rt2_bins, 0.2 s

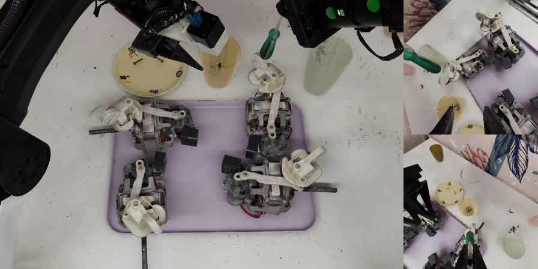R 387 -116 321, 58 42 -70, 61 -79 4, 5. L 372 -3 238, -13 -66 -74, -78 53 -33, 32. Camera -2 1 728, 44 -1 -90, -1 -100 0

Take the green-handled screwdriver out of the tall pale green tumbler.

0 118 143 117 141 123 121 255 132 125 135 106 145 131 165
